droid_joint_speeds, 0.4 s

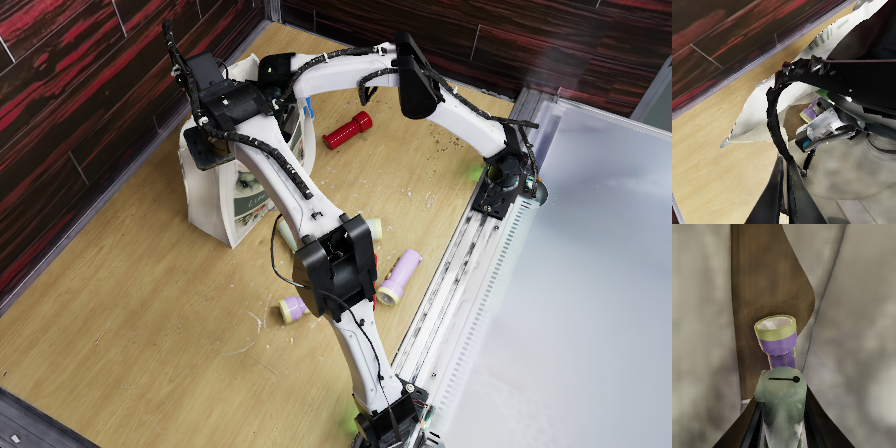R joints 28 140 132 -68 6 -68, 472 -64 80, 26 2 -97, 96 10 26, 35. L joints -29 120 132 -68 0 6, 453 66 252, 49 -25 -84, -54 -84 -7, 3. Camera -17 518 969, 25 -48 -84, -89 -46 0

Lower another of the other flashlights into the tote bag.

[0.00, -0.01, -0.02, 0.01, -0.01, 0.00, 1.00, 0.00, 0.02, 0.04, -0.03, 0.00, 0.01, 1.00]
